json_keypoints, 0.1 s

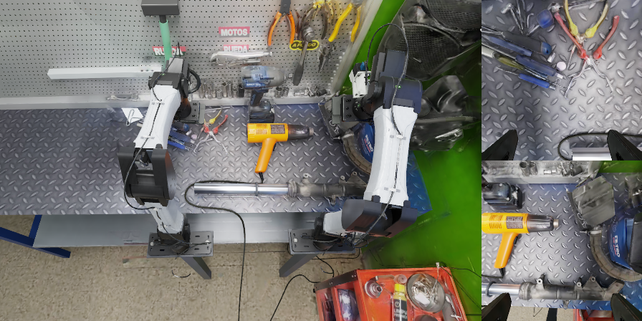R 282 -273 322, 48 0 -88, 1 -100 0, 92. L 359 204 196, 26 1 -97, -5 -100 -2, 84. Camera -196 45 949, 47 -2 -88, -2 -100 1
{"right": {"points": [223.9, -273.2, 426.7, 281.2, -217.0, 321.3, 282.3, -329.2, 321.8]}, "left": {"points": [328.3, 203.6, 312.2, 356.6, 152.2, 195.3, 362.0, 256.2, 197.3]}}

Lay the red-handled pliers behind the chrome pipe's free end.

{"left": {"points": [358.4, 182.9, 287.9, 382.8, 138.2, 169.3, 388.7, 233.1, 172.9]}}
